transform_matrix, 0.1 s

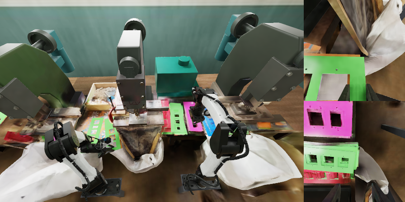R 317 -288 200, -1 0 -100, -100 0 1, 43. L 220 264 26, 15 -77 -62, -96 -26 9, 22. Camera -88 8 873, 66 -4 -75, -5 -100 0
right matrix: 0.005 -1.000 -0.014 0.317 -1.000 -0.005 0.001 -0.288 -0.001 0.014 -1.000 0.200; gripper: 0.043
left matrix: 0.228 -0.962 0.149 0.220 -0.578 -0.257 -0.774 0.264 0.783 0.091 -0.615 0.026; gripper: 0.022

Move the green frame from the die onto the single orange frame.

right matrix: 0.006 -1.000 -0.015 0.317 -1.000 -0.006 0.001 -0.288 -0.001 0.015 -1.000 0.200; gripper: 0.044
left matrix: 0.219 -0.960 0.173 0.229 -0.540 -0.267 -0.798 0.261 0.812 0.081 -0.577 0.025; gripper: 0.000
